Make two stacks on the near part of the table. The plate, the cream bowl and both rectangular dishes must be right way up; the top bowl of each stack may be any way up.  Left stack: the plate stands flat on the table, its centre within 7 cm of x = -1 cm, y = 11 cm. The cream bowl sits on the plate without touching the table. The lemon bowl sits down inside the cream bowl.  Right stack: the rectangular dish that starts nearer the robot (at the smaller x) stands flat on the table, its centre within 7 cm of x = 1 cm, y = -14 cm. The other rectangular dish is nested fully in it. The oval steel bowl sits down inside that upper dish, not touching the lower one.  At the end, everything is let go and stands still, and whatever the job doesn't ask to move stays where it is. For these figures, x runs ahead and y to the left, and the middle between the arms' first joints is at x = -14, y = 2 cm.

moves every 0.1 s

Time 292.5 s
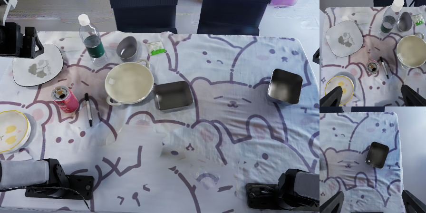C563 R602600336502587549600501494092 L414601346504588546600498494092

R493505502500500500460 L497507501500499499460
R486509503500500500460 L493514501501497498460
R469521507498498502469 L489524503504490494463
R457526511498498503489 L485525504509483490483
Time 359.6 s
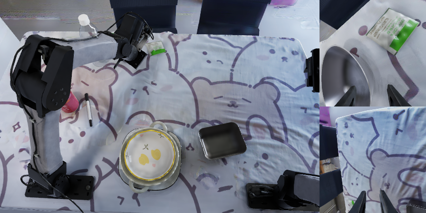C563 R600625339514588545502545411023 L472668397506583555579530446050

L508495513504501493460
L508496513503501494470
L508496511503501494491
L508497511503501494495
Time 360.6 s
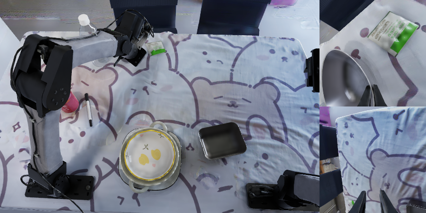C563 R600625339514588545502545411023 L472667397506583555579530446006

L524461468499504498495
L537459452501508496495
L548460441504516495495
L547469435503520495495
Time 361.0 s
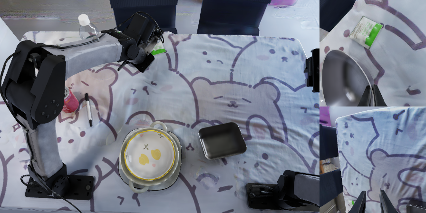C563 R600625339514588545502545411023 L483659382511585552572529437006

L542478439502523496495
L542481443502525496495
L544480443502528495495
L549477441502530494495
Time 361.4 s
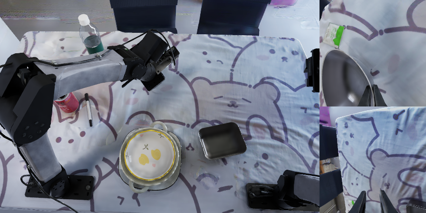C563 R600625339514588545502545411023 L492658366519586547558529424006

L550475440503531493495
L549476440502531493495
L548478439501531493495
L547479438501531493495
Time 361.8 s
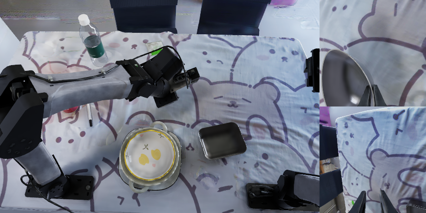C563 R600625339514588545502545411023 L508655345534586539531528409006

L546480436500531494495
L545479435500531494495
L545479435499531494495
L546476435499531494495
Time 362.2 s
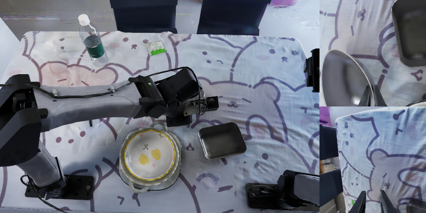C563 R600625339514588545502545411023 L520654326544586526503528404006

L549473435499528493495
L551475434499526494495
L546492438498520496495
L540508444497514498495
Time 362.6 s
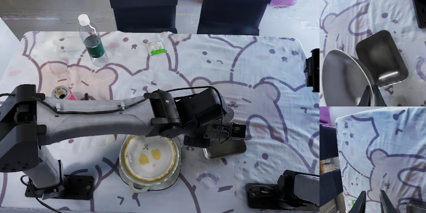C563 R600625339514588545502545411023 L535648306552584516482529406006

L525519462497508499495
L518519479497504498495
L514506493498501495495
L513499498498500493495
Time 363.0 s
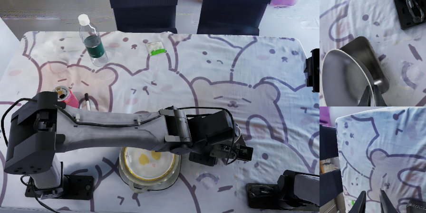C563 R600625339514588545502545411023 L537654298549586512475527407006

L512498499498500494495
L510499499498500494495
L509500498498500495495
L509500498498500495495
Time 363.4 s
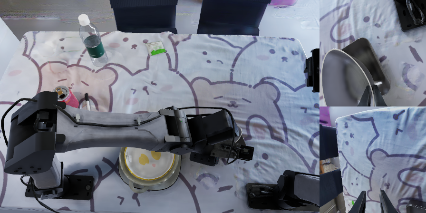C563 R600625339514588545502545411023 L538654298551585512476527407006

L509500498498500495495
L509500499498500495495
L509500499498500495495
L509500498498500495495
L509500498498500495495
L508500498498501495495
L508500499499501496495
L508500498499501496495
L508500498499501496495
L508500499499501495495
L508500499499500496495
L508500499499500496495
L508499499499501495495
L508499500499500496495
L508499499499500496495
L508499499499501496495
L508499500499500496495
L508499500499500496495
L508499499499501496495
L514501500498503493495
L520502500497506491495
L521509500496508490495
L520516500496509491495
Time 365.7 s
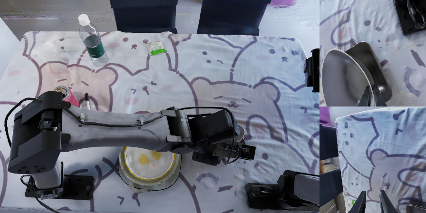C563 R600625339514588545502545411023 L540655299553584510475527407006

L515520499496508493495
L513520497497507494495
L511515496497506494495
L510511497498504494495
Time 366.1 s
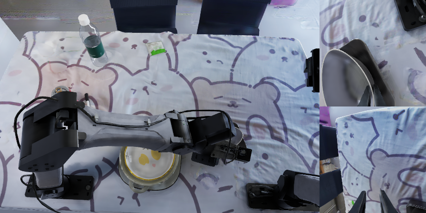C563 R600625339514588545502545411023 L541662299553584508472526407006

L509506498498504494495
L509503498498504495495
L509501498498504495514
L509500498497503495510
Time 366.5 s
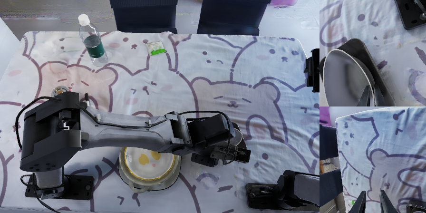C563 R600625339514588545502545411023 L541663299554584508472526408012

L509500498497503495508
L508501498497503495500
L508501498497503495500
L508501498497503495500
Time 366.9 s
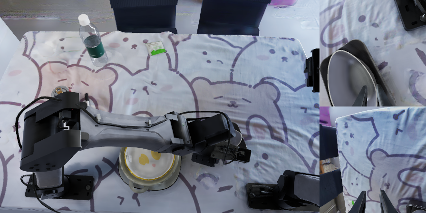C563 R600625339514588545502545411023 L541663299554584508472527408016

L498498497497503498500
L488495497497502501500
L479485498497502502500
L471475499498502502500
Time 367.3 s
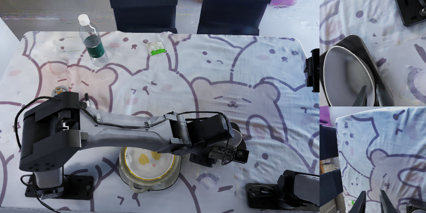C563 R600625339514588545502545411023 L538664299551585508472525407016

L461466512498500499504
L454463524498497497500
L445468536498490498500
L441474540498485499500
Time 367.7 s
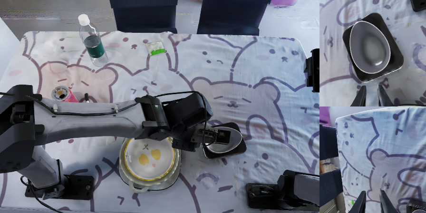C563 R600625339514588545502545411023 L525654310551585514481527405019

L440477538498481499500
L440477538499478498500
L441477540499475498500
L440477542499473498500
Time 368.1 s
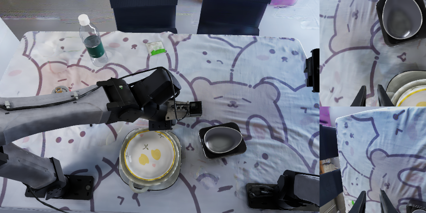C563 R600625339514588545502545411023 L507647323548584525503527404019

L440478543499471499500
L438480542499471499500
L438481541499471499500
L438480540499471498500
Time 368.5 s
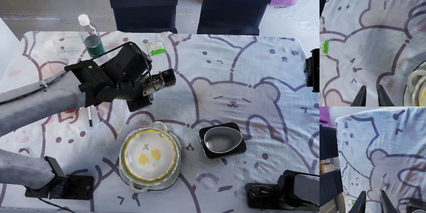C563 R600625339514588545502545411023 L488641339537584539533527410019

L439478541500472498500
L441473542501473497500
L447469541502478497500
L451467540503483496500
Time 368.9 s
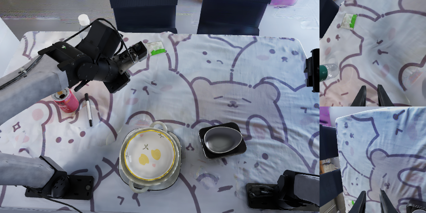C563 R600625339514588545502545411023 L468636353524585548557527423019

L464474529503491497500
L475482519501498497500
L491491508500503498500
L501494502499505497500
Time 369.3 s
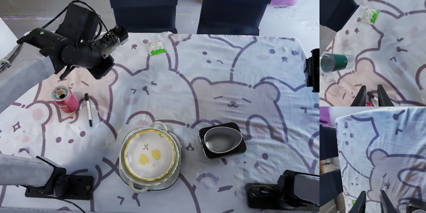C563 R600625339514588545502545411023 L458632360518583552564530430019

L507495500499505497500
L508495500499504497500
L508495501500504497500
L507495501500504496500
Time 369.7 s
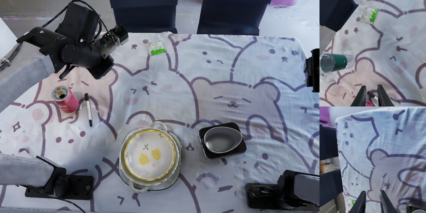C563 R600625339514588545502545411023 L458632360519584551564529429019

L507495501500504496500
L508495500500504496500
L507495501500504496500
L507495501500503496500
L507495501500503496500
L507495501500503496500
L507495501500503496500
L507495501500503496500
L506495501500503497500
L504497501500502498500
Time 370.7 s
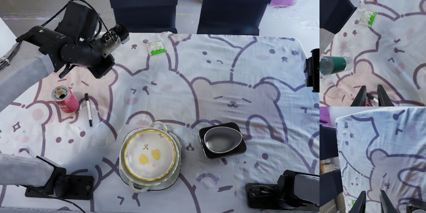C563 R600625339514588545502545411023 L460631360522583551563528427019

L502498501
hold
hold
hold
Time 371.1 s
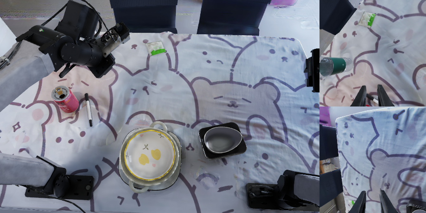C563 R600625339514588545502545411023 L460630360522583550563527427019

hold
hold
hold
hold
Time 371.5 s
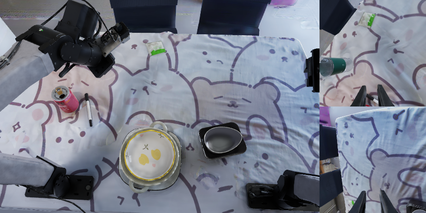C563 R600625339514588545502545411023 L460630360523583550563527427019

hold
hold
hold
hold
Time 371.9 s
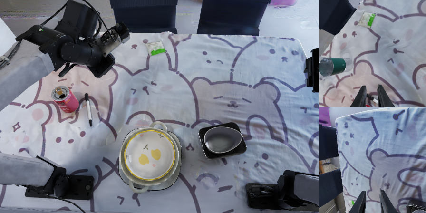C563 R600625339514588545502545411023 L460630360523583550562527427019

hold
hold
hold
hold
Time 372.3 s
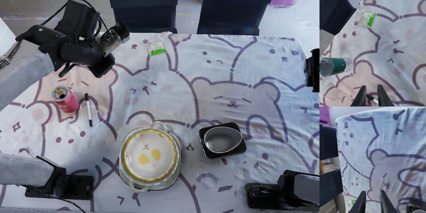C563 R600625339514588545502545411023 L460630360523583550562527427019

done
